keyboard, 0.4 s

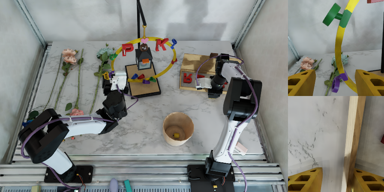R 358 933 563, -1 100 8, 9 -8 99, 31. L -125 716 520, -20 -3 98, 95 22 20, 45. Camera 950, 1 87 50, 100 -1 0

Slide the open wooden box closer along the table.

R> r1 x1 L> x1
